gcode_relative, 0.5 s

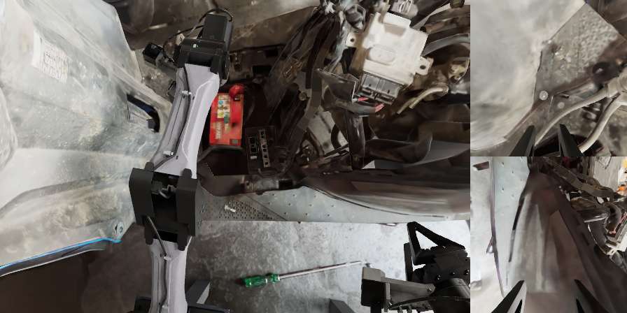R 247 -180 215, 69 23 -69, 65 22 73, 49. L 513 281 50, 8 54 -84, 93 -34 -13, 25. Camera 259 76 774, 15 8 -98, 13 -99 -6

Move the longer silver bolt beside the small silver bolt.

T1 G91 G1 X0.0 Y0.0 Z0.0 A0.0 B0.0 C0.0 S48.5
T2 G91 G1 X4.2 Y1.7 Z-1.6 A-0.1 B-0.3 C0.1 S26.6
